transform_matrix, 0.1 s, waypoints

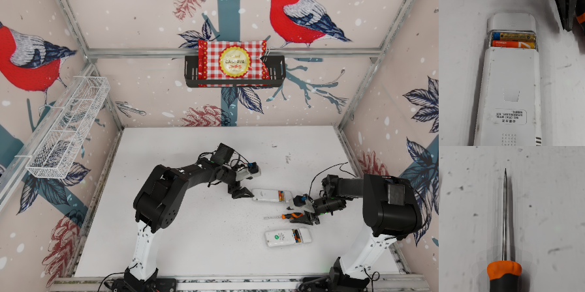R 250 -214 18, -1 78 -63, 100 3 3, 48. L 344 -57 75, -5 -80 -60, -100 4 2, 79. Camera -126 70 885, 64 -1 -77, -1 -100 0
right matrix: -0.042 0.999 -0.009 0.250 0.624 0.034 0.781 -0.214 0.780 0.027 -0.625 0.018; gripper: 0.048
left matrix: -0.005 -0.999 -0.047 0.344 -0.598 0.041 -0.800 -0.057 0.801 0.024 -0.598 0.075; gripper: 0.079

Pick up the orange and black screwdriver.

right matrix: -0.014 0.999 -0.036 0.248 0.624 0.036 0.780 -0.211 0.781 -0.012 -0.624 0.012; gripper: 0.049
left matrix: -0.005 -0.999 -0.043 0.344 -0.597 0.037 -0.801 -0.057 0.802 0.021 -0.597 0.075; gripper: 0.080
